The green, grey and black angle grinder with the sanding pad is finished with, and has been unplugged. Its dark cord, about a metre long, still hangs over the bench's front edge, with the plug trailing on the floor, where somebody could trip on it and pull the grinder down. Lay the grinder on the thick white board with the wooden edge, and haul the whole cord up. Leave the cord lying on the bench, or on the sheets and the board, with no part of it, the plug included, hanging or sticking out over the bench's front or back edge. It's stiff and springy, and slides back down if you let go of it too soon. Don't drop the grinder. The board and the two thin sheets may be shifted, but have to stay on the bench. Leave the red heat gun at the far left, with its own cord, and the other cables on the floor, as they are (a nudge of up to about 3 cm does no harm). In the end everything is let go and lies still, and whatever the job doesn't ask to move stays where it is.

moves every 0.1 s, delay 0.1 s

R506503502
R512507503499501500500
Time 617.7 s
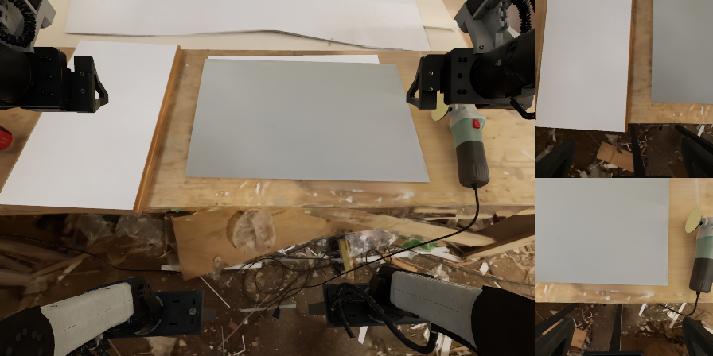C563 R568579325499587549600500502094 L429576321497586550600503502094

R523514507497502500500
R530520511496502501500
R530520514497500501500
R530520515498499501500
R530519516499499501500
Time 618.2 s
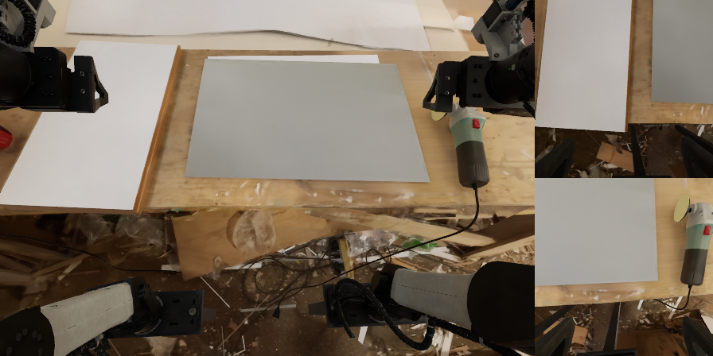C563 R579585326502590543600500494094 L429576321497586550600503502094

R532520516499499501500
R534522517499499502500
R534522517498499502500
R534522517498499502500
R534520517499499501500
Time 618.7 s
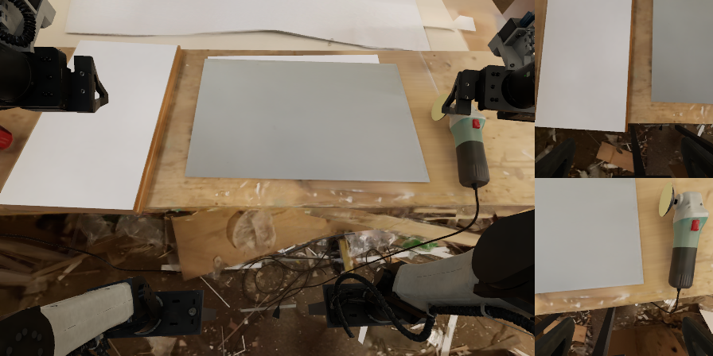C563 R595595331502593536599502488094 L429576321497586550600503502094

R536515518500500500500
R537512519502500499500
R537512519501500499500
R537516518500500500500
R537517518500501500500
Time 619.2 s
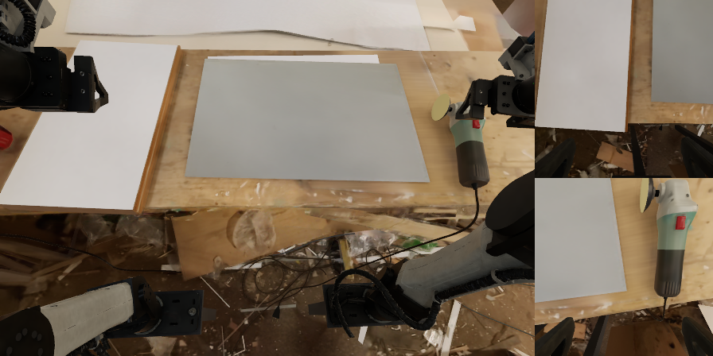C563 R608604335503595532599502484094 L429576321497586550600503502094

R536520516499501500500
R535522515499501500500
R534522514499501499500
R524514511
R522512510500500498500
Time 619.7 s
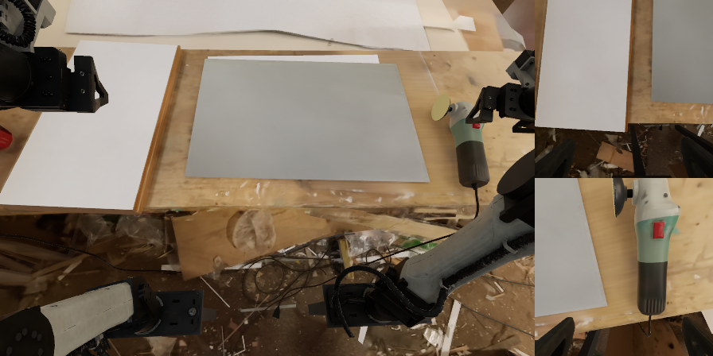C563 R621614340502596528598504480094 L429576321497586550600503502094

R521510509499500498500
R523511509499501498500
R522514507
R518512504498501499500
R515508505
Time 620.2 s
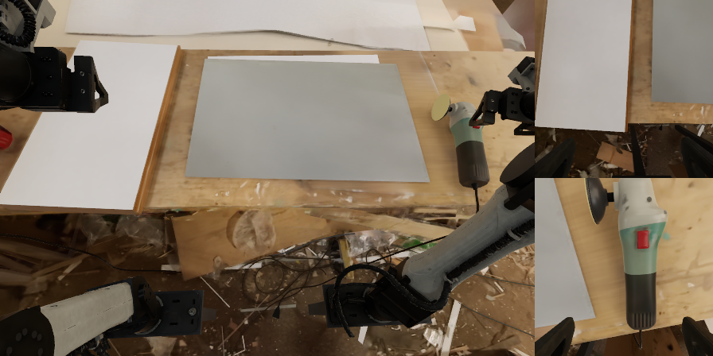C563 R628620342503597526597503477094 L429576321497586550600503502094

R511504504
R510504503
R510505503
R512507504499500499500
R512507504
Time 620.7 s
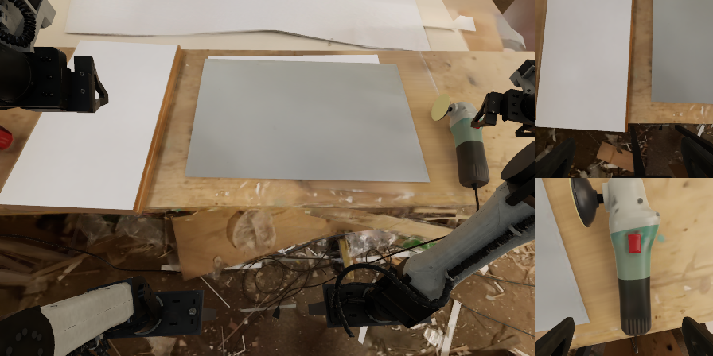C563 R631622343503597525597503477094 L429576321497586550600503502094

R511507504
R508504502
R507502502
R506501502
R505501502
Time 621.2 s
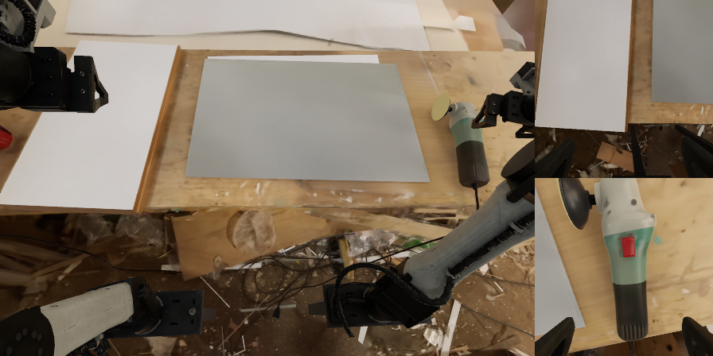C563 R632623344503597525597503476094 L429576321497586550600503502094

R505502501
R505502501
R504502501
R503501501
hold
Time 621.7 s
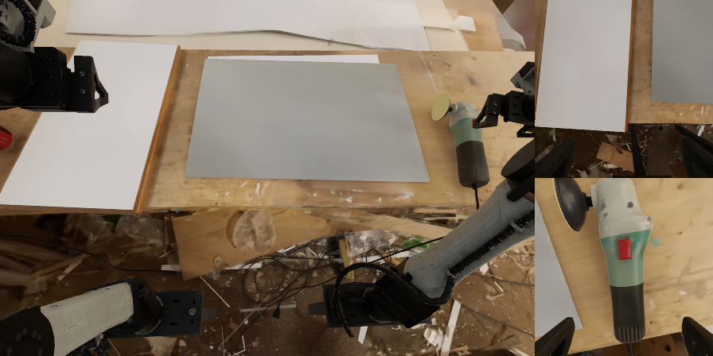C563 R633623344504597525597502477094 L429576321497586550600503502094

hold
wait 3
R500506501
R500511502
R501526506499499501500
R501539509499498501500
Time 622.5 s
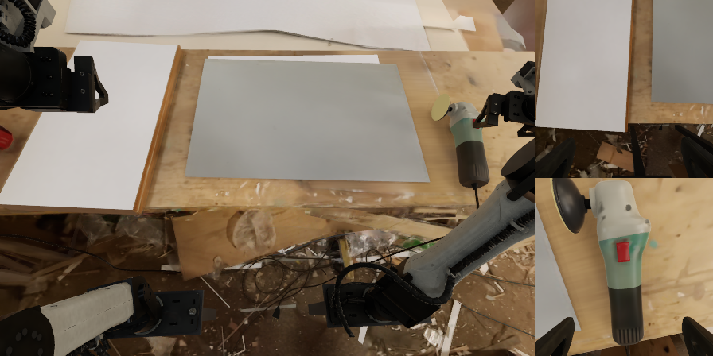C563 R634624345505596526597501477094 L429576321497586550600503502094

R500540507498498501500
R500543508499498501500
R502541511500497500500
R501532510
R499532509
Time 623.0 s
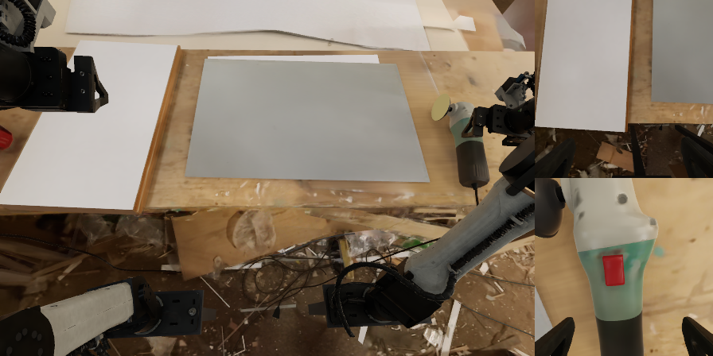C563 R636637347504597524598502478094 L429576321497586550600503502094

R496530508
R495525508
R494521506
R492515505500498501460
R491511503499498501460
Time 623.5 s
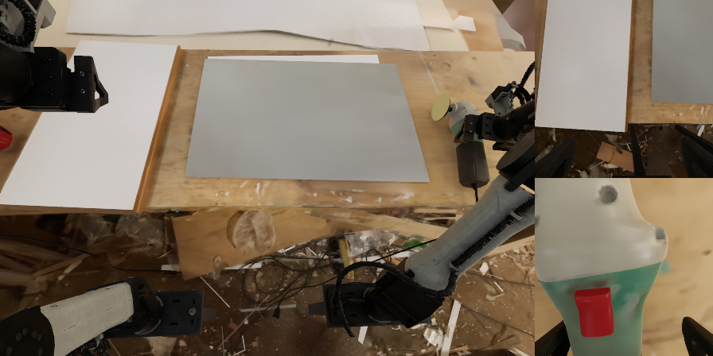C563 R637645349503597525598502479085 L429576321497586550600503502094

R494508502499499500460
R501507498499501499460
R501507498499501499460
R501507498500501500460
R501507498
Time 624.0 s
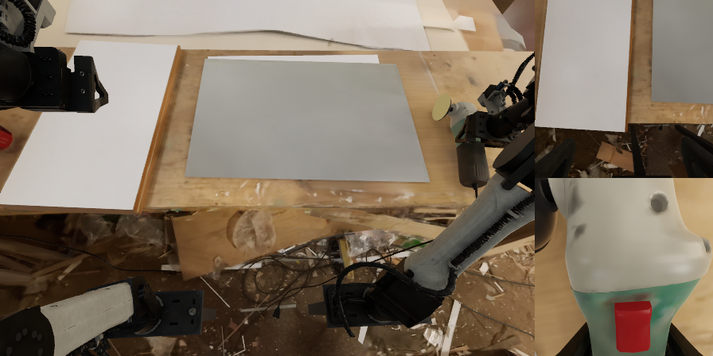C563 R634646351502597525598503482055 L429576321497586550600503502094

R501507498
R501507498
R501502498
R501498498
R496485498
R491473498500500500490
R474461498500498500490
R459449498500497499490
R447445497500496499490
R451447497501496499490
R448443500503494500490
R451439504507495498490
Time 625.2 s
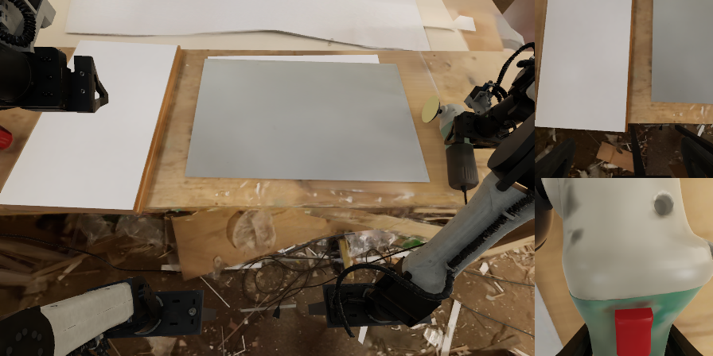C563 R625645349500598518599503483055 L429576321497586550600503502094

R465439504509497497490
R476439507511498497490
R472439510512498497490
R462440511513497496490
R464440511513497496490
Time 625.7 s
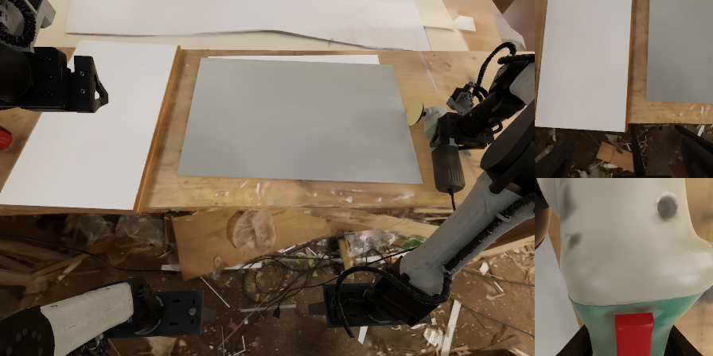C563 R614645346500599512599502486055 L429576321497586550600503502094

R455440514514495497490
R464442516515496498490
R461442514516497498490
R457442515516498498490
R449443515516496498490
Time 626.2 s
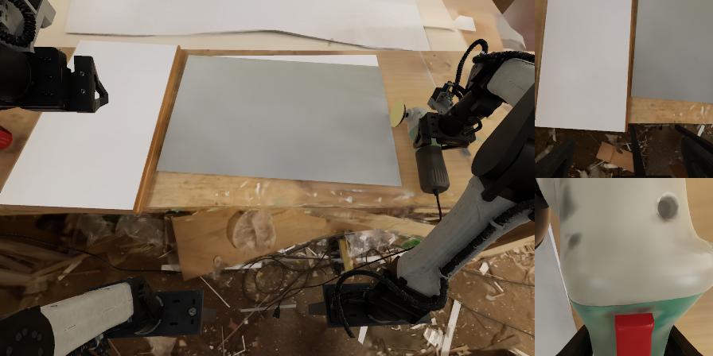C563 R603644345499600510599502490055 L429576321497586550600503502094

R456444517516496499490
R461446517517494502490
R450448514515492505490
R447449511514493503490
R447447510514495501490
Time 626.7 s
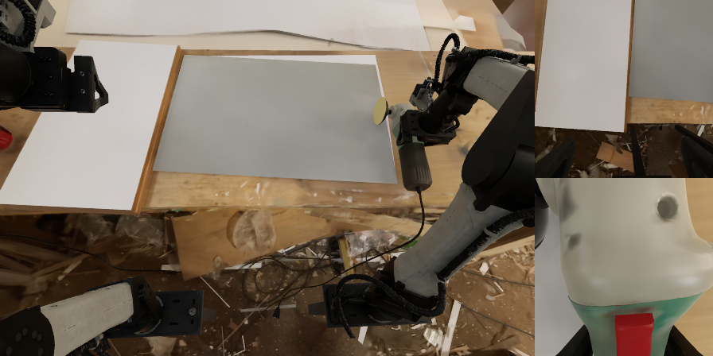C563 R591643346501599511600500494055 L429576321497586550600503502094

R458446511515498501490
R459447511516499501490
R459449510515500501490
R454449510515500500490
R462449513516500500490
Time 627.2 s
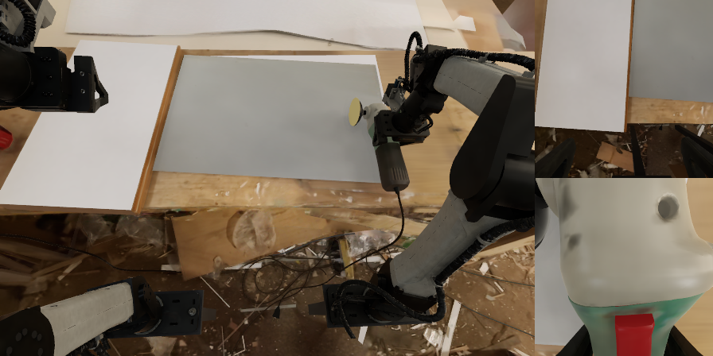C563 R575642346499599510600501501055 L429576321497586550600503502094

R460449512516500501490
R460450511516501501490
R456451511516501501490
R463451512516501501490
R460451512516500502490
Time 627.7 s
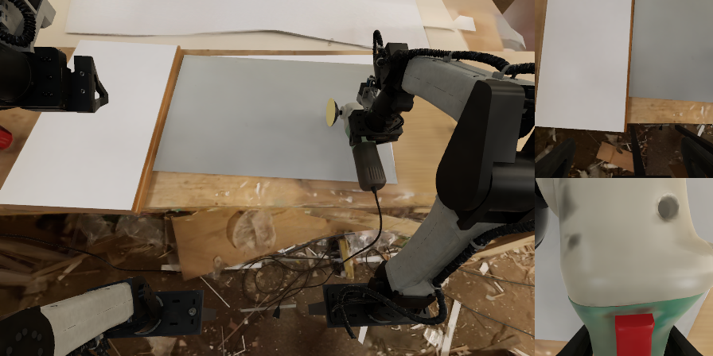C563 R558641346499600510600500507055 L429576321497586550600503502094

R460451512516501502490
R455450513516501503490
R462450513516501503490
R461450514516500503490
R459450515516501504490
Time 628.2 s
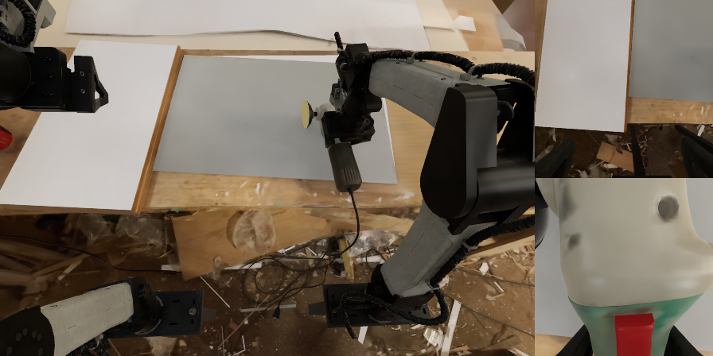C563 R545641345499600510599499511055 L429576321497586550600503502094

R454450516516501504490
R460450517516501504490
R458451519515500505490
R457454519514501505490
R453457518513501504490
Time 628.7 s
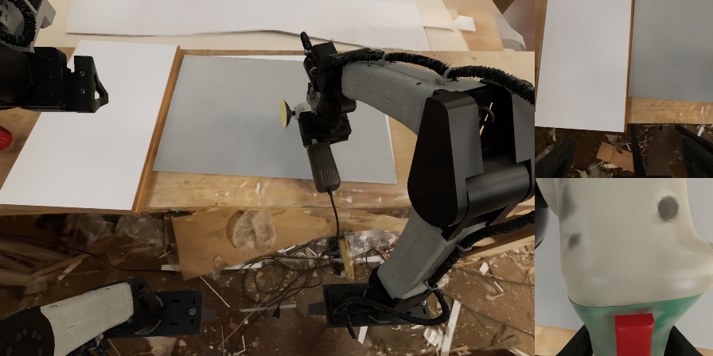C563 R531639344499599513599499515055 L429576321497586550600503502094

R460461516512501504490
R459467514511500504490
R459470513511501504490
R456472516511501505490
R451476516512500505490
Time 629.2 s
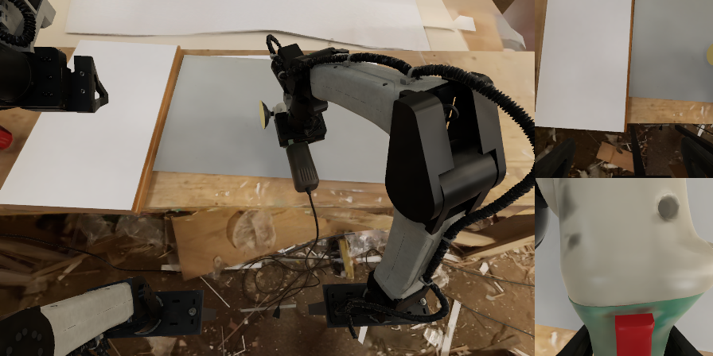C563 R518641344500599513598498519055 L429576321497586550600503502094

R452477517513499506490
R456476519513500507490
R465475520513500507490
R471478519512500506490
R472483518511501506490
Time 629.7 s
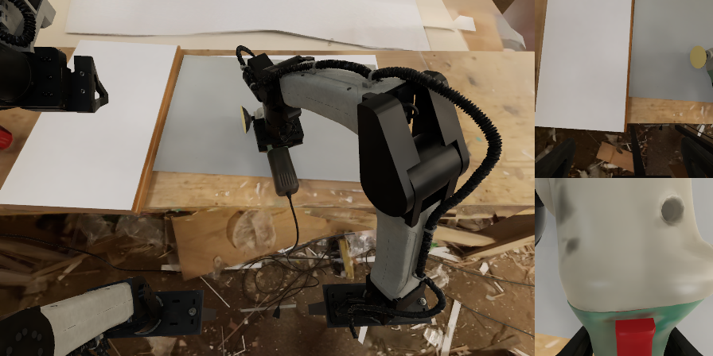C563 R507644343500599514598497522055 L429576321497586550600503502094

R470487518511501507490
R470488518511500507490
R471491517510500508490
R472494518510500508490
R472497518510500508490
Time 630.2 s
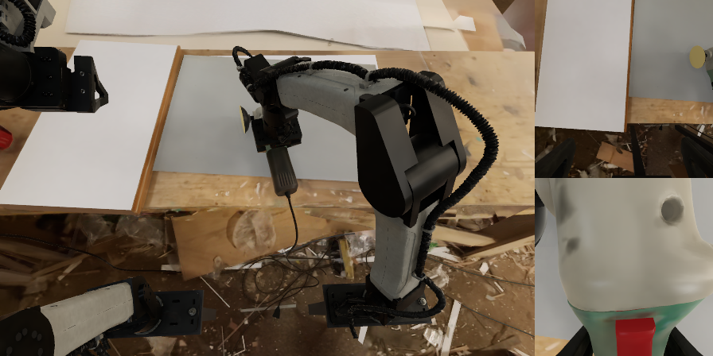C563 R507644343502599515597495522055 L429576321497586550600503502094

R472500518510500508490
R472502518510500508490
R472504518510500508490
R472504518510500509490
R472504517510500508490
R472504517510500508490
R472504518510500508490
R472504517510500509490
R472504517510500509490
R472504517510500508490
R472504517510500508490
R480504512510500509490
R488505507510500509490
R493505503509500508490
R498505500507500507490
R499504499504500505490
R499504497503500504490
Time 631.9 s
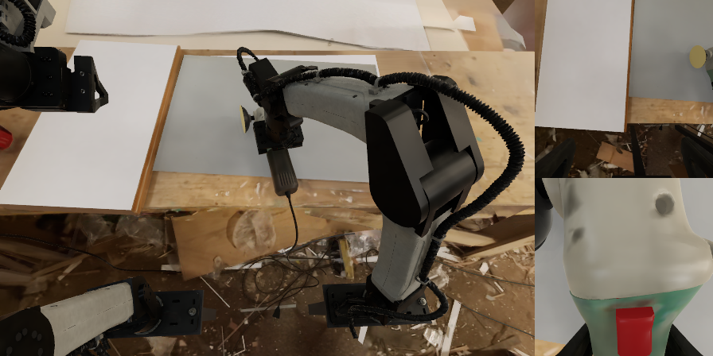C563 R507644344497597523598498521055 L429576321497586550600503502094

R498504496501499503540
R497504496500499503540
R497503496499499502533
R497499496
R498499496
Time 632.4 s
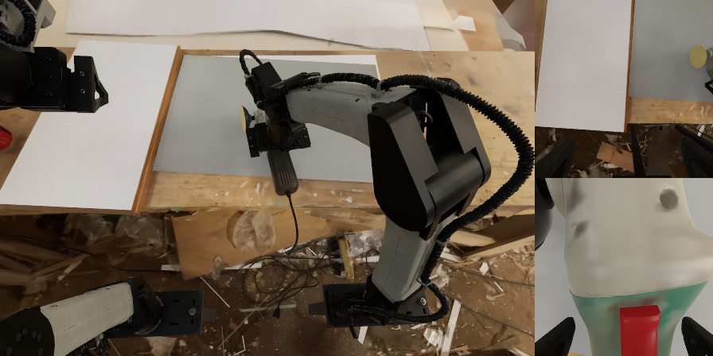C563 R507646344495597525598499521093 L429576321497586550600503502094

R499500495
R499500496
R500493495
R501486494
R502472491 L505503501
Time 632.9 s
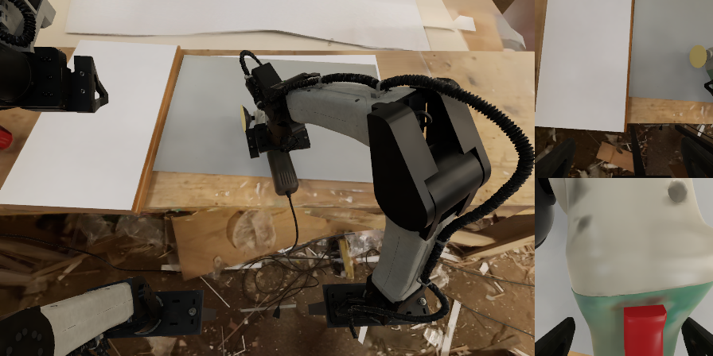C563 R507646343494597524598500521093 L429576321497586550600503502094

R503457488 L511505502499499499500
R503451489 L512506503
R505444490504500501500 L521510506498497498500
R508444488504500501500 L528514508497496497500
R511447484 L533517510497495497500
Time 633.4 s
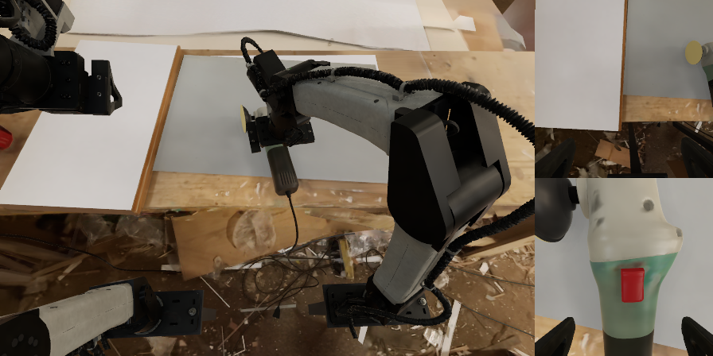C563 R508635341494597525598501522093 L437580321500588547600501499094

R518450484505499500500 L533519512497493497500
R525454485508499501500 L532520513497491497500
R531457484509499500500 L533520515497491496500
R528469486507499499500 L524515513498491497500
R530473488507499498500 L524515513498491497500
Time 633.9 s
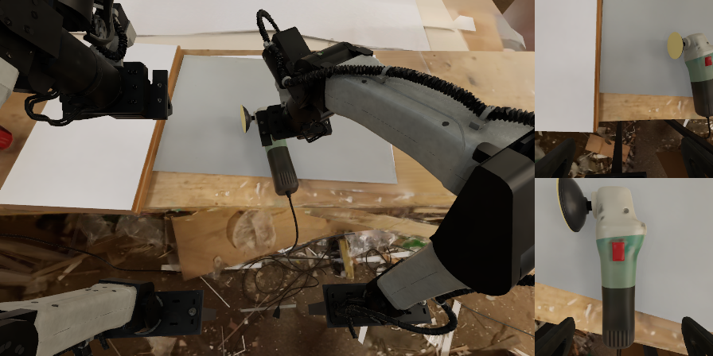C563 R513621337490594532597502523093 L451587324502591541600497500094

R533476487508498498500 L527516512498492497500
R538472486510498498500 L535520513497493497500
R530472490510499499500 L527517511498493497500
R528472492511498500500 L527517512498492497500
R530475493511498500500 L528517512498492497500
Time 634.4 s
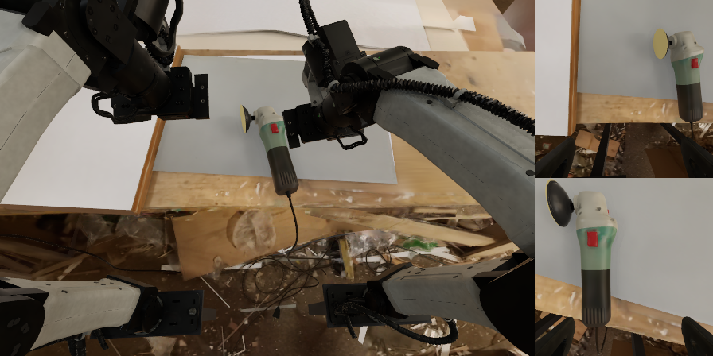C563 R525613333489591541597501524093 L463593327504593537600494504094

R536475492512497500500 L536520513497493497500
R527475495512497501500 L528516511497494498500
R525476497513496501500 L527515512498493497500
R526478498514495502500 L529514513499493497500
R532478498515495502500 L536516514499494496500
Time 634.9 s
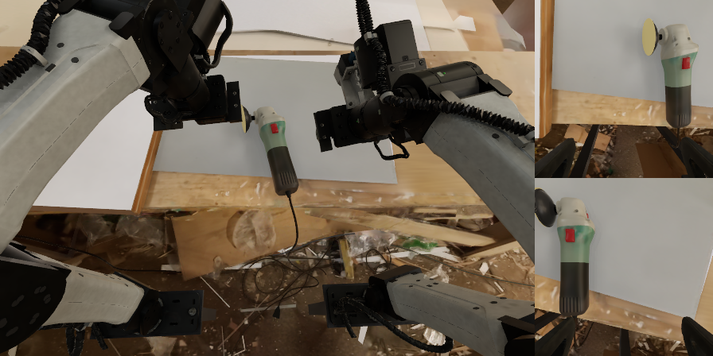C563 R539608330490587549597498524093 L475601330505595530599492509094

R525478500514496502500 L530512513500495497500
R520476501514494502500 L529512514500494496500
R520477501514494501500 L531512515500494495500
R526478500515494502500 L537517515499494495500
R520479500514495501500 L531515512499496495500
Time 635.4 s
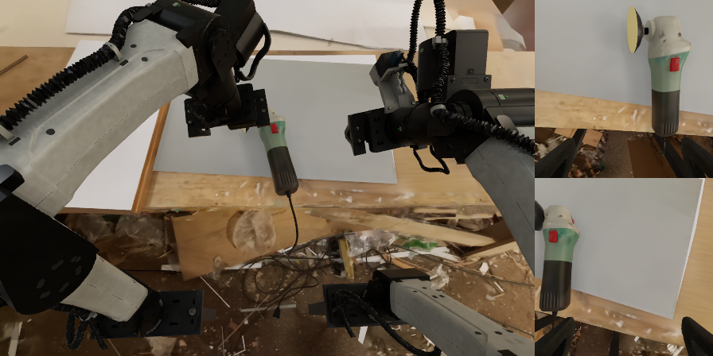C563 R552604328488581558597497523093 L486610333506596526599490513094

R510480502512493501500 L529514511499496495500
R501482503510493500500 L526510510500496494500
R501484503509494501500 L527510510499496494500
R503484503509496500500 L526510508499497495500
R502484503509497500500 L523508508499497495500
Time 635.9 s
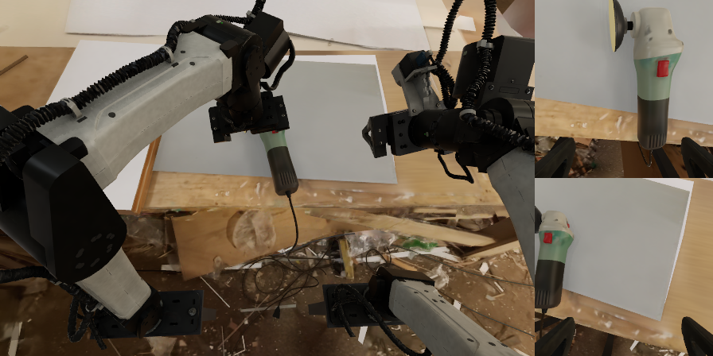C563 R558602328485577562596497526093 L494618335507597523598489516094

R501485503509497500500 L520505507500498496500
R500486502508498500500 L515501506500498496500
R499487503507498500500 L514500505500498496500
R498486503507498500500 L514501505500498496500
R498487503507499500500 L515502505499499497500
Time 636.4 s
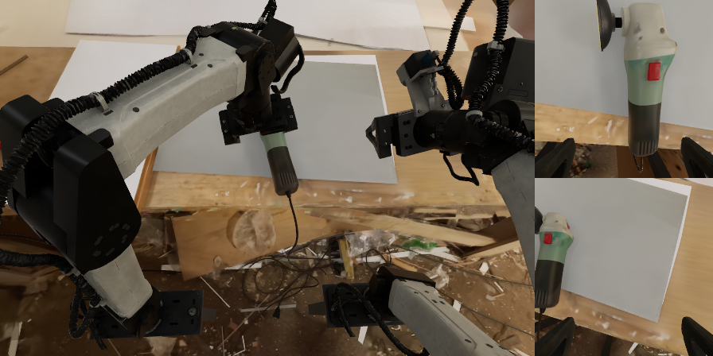C563 R559601327484576563596497528093 L499621337509597523597487519094

R498487503507499500500 L516504504499499497500
R499488503506499500500 L515504504499499497500
R499492502504500500500 L512502503499499497500
R500497502 L510500503
L509498503
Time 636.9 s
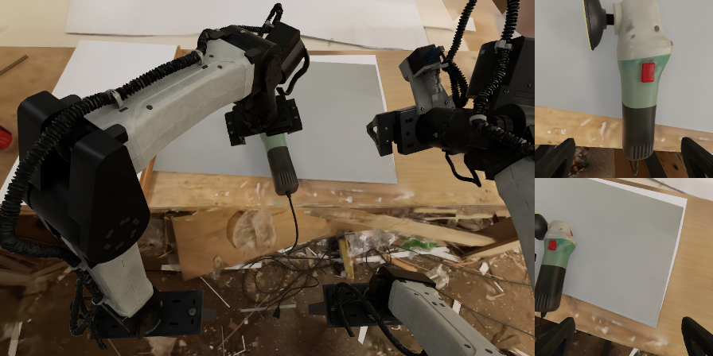C563 R559598328483572567596495528093 L501623337509597521597486519094

L508497503
L508497503
L508498502
L506499501
L504500499
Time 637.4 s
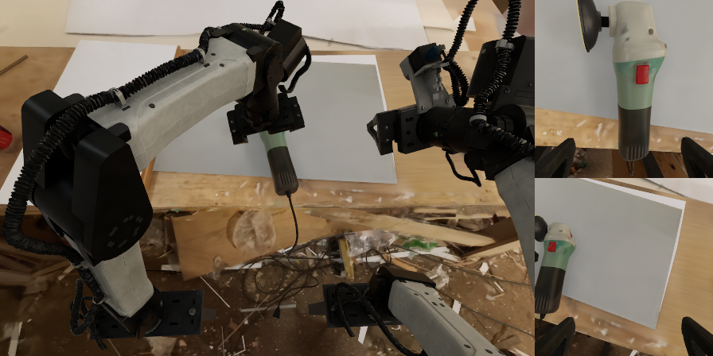C563 R559598328484571568596495528093 L503622338511597522597485519094

hold
hold
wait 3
L502504501
L505508503
L510521507
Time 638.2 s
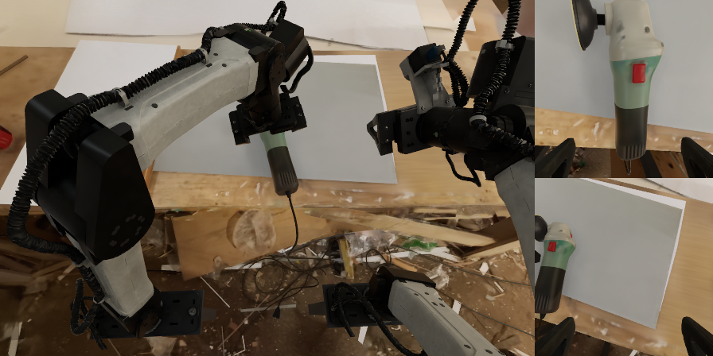C563 R559598328484571568596495528093 L503623338511597521597484520094

L514531511
L511526510
L508531510
L505536509
L502536507
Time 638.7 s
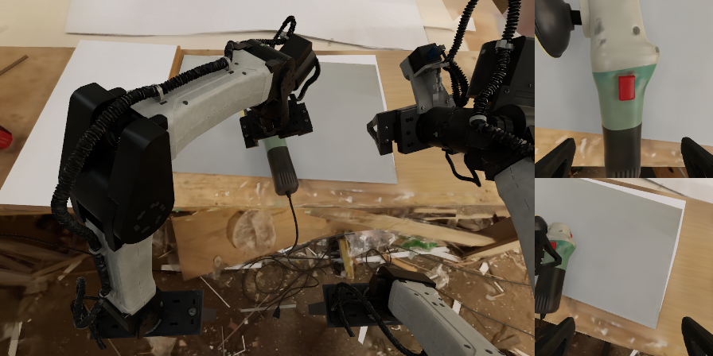C563 R559598328484571568596495528093 L508631342512597522597483519094

L501539505
L500536506
L500529505
L498524503
L496516500500499501460
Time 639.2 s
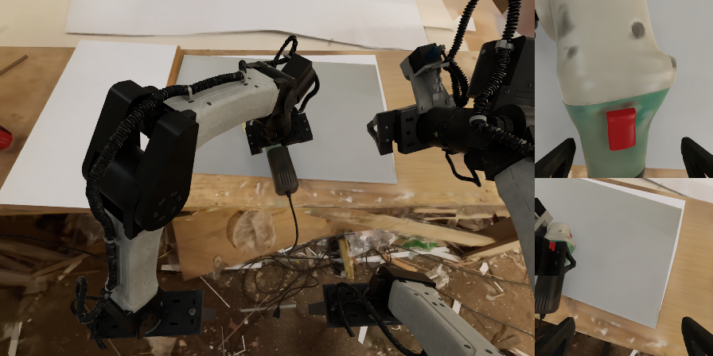C563 R559598328484571568596495528093 L510642345512597522597483519094

L495511499500499501460
L495509498499499501460
L502506499500500499460
L502506499500500499460
L502506499500500499460
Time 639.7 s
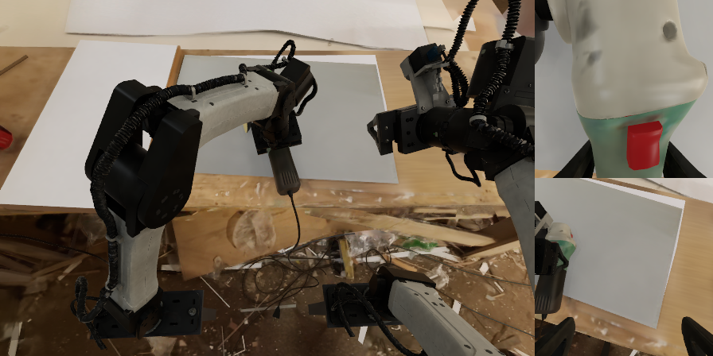C563 R559598328484571568596495528093 L509644345510597522597486520056

L502506499
L502506499
L502501499
L502497499
L500485499500499498490
L498473500501498498490
L489461501501493497490
L481449503502488497490
L480446504503487496490
L472436506504482495490
L465425510507479495490
L468426510508482495490
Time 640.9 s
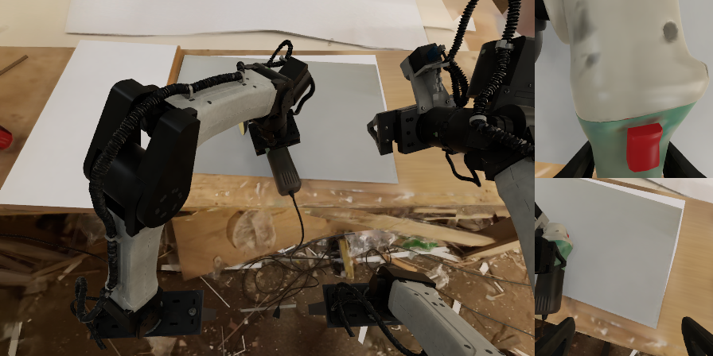C563 R559598328484571568596495528093 L505644344508598517594486531056

L476427511510487496490
L488430512513493495490
L495430514515496495490
L498430516516497494490
L498430516516498494490
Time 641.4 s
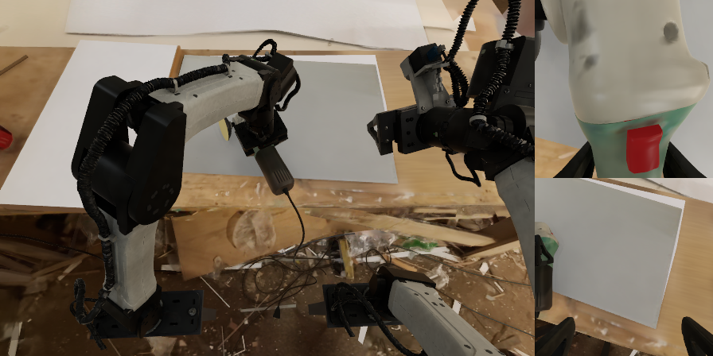C563 R559598328484571568596495528093 L499642342504599512591491541056

L494427516517495494490
L485422518518490494490
L474425517516484494490
L470437515513483496490
R495500499501499500500 L466442514511481497490
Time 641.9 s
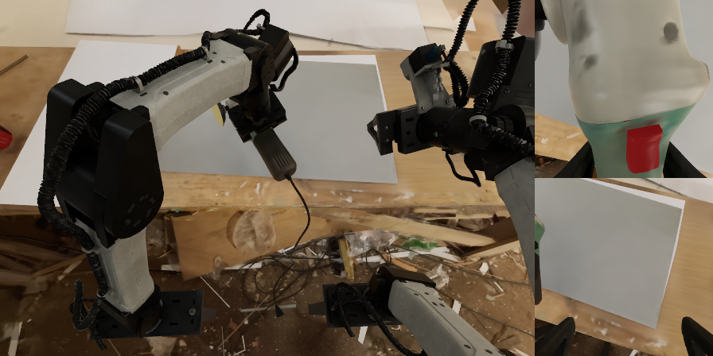C563 R559598328484571568596495528093 L496628345507597522586483548056

R491500499503499500500 L466443513511481497490
R490500499504500500500 L472445511511483496490
R479499500509499500490 L469441512513483495490
R471498502514499500490 L465439513514481495490
R471497503515500500494 L467443512514483496490
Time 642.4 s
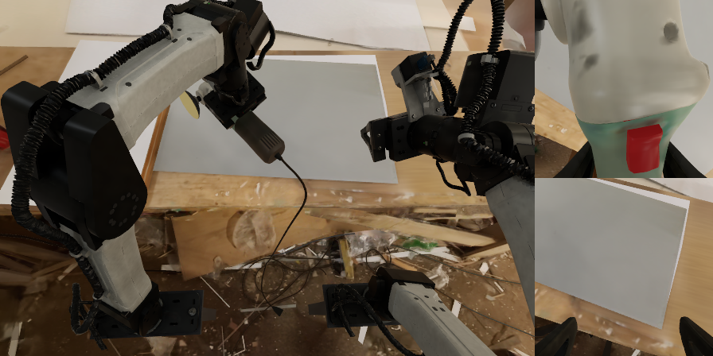C563 R554600326483570569595494530087 L485618347502597524574482565056

R470493506518502501491 L463444513514482496490
R469490509521504501491 L461446513514481497490
R471490508520504501495 L464449512514483497490
R472488509522505502491 L461448513515482497490
R472485510523506502491 L459446513515481497490
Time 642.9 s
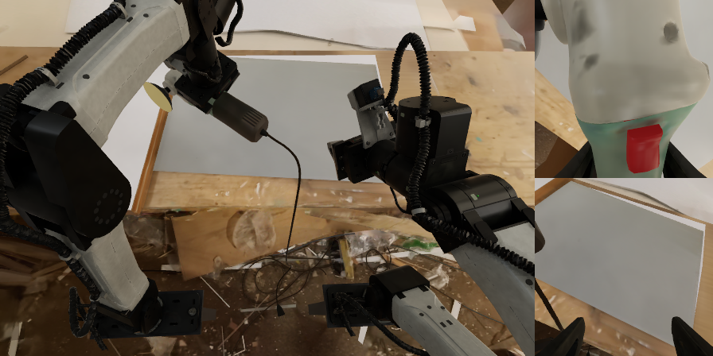C563 R538604323478558578593488535074 L472610350499596526558479579056

R473485509522506503495 L463447512515482497490
R472483509523506503491 L461446513516481498490
R471481509525507504491 L460447512515481498490
R473482508523507505495 L463451511514483499490
R470483508523507505491 L461453512514482499490
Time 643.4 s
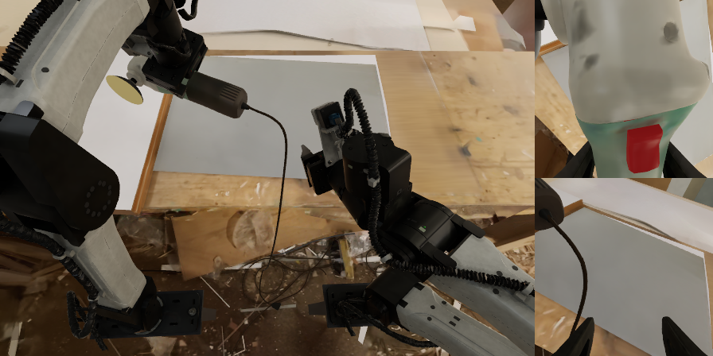C563 R523605321475540588591480535059 L459599353495595530538474589056

R470483508523507506491 L462459513513482500490
R470484506521506506494 L466466513511484500490
R475481505520506506490 L473474514510487501490
R480478505519505506491 L481484515508491501490
R483478504518504506495 L487491516507493502490
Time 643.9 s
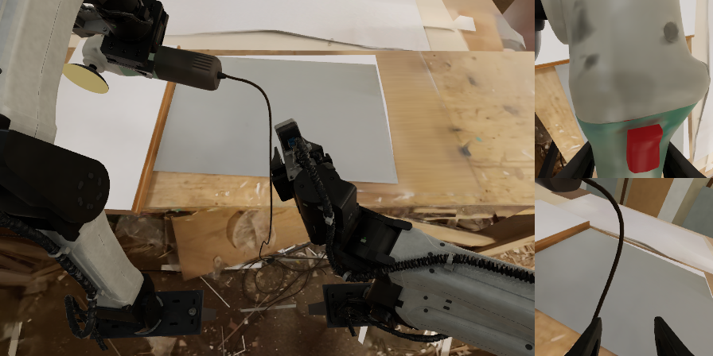C563 R509607322476521595592474529042 L447587352491593535520467592056

R486482502515503504500 L490492517507495502490
R488484501512503503500 L490489518508495502490
R489486501511502503500 L489487518509496502490
R491489500509502502500 L489487518510496502490
R491493500508502501500 L490489517509496502490
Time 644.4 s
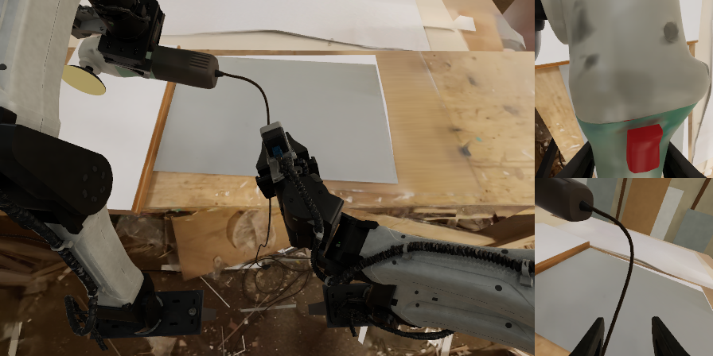C563 R504605322476508597593474525042 L446588353490594533518469593056

R490493499507501501500 L491489517509497502490
R491495499506501500500 L492489517509497502490
R494495499505501500500 L493489517509497502490
R496496499504501500500 L493490517509497502490
R498497499 L495492516508498502490
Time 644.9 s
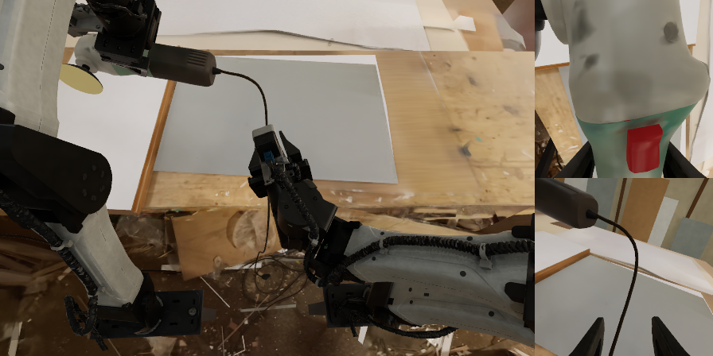C563 R502603322477503597594474523042 L445587353489593534517468593056

R498500499 L497494515507499501490
R498501499 L499494513507500501490
R497502499 L501495511505500500490
R498502499 L501496507504500500490
L501498503
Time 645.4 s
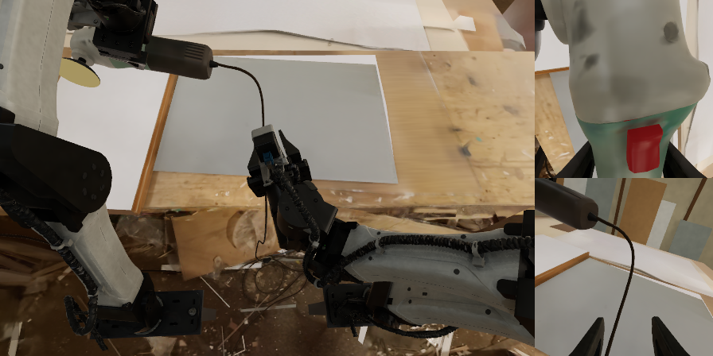C563 R501603322477501597594474522042 L444586356487591539516463592056

hold
hold
hold
L501501498
L501501498
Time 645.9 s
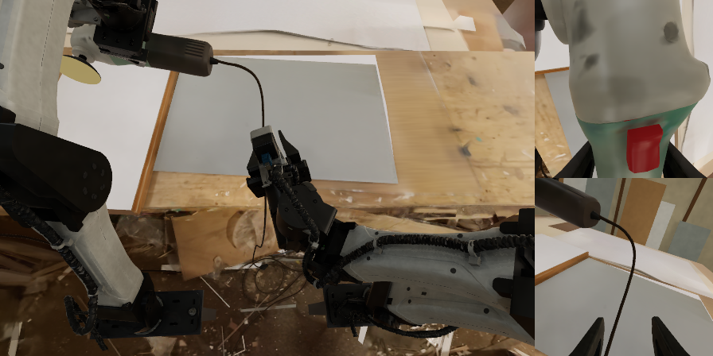C563 R501603322477501597594473522042 L444585357487591540516462591056

L501501498
L501501498
L501501498
L500500498
L500499498
